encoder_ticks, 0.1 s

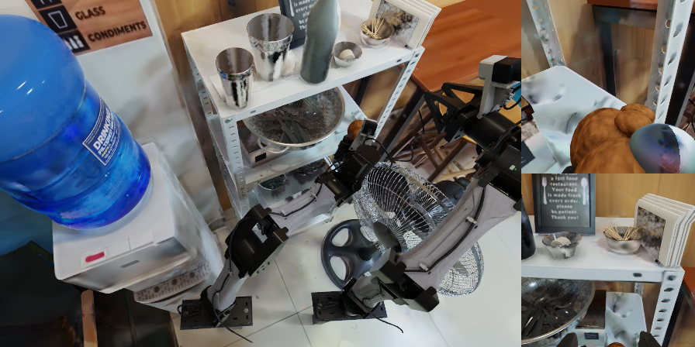R joints -48 88 126 -56 -72 -18, 315 -308 37, 91 41 -9, 41 -91 0, 42. L joints -55 118 97 8 -32 -5, 424 -249 -243, 91 -36 -20, -38 -92 -7, 45. Camera -83 47 458, 50 0 -87, -5 -100 -2
1497,3048,3480,1411,1233,1841,42,1423,3392,3148,2140,1680,1995,45

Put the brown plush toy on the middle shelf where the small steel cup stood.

1497,3048,3480,1411,1233,1841,42,1424,3392,3155,2164,1685,2001,43
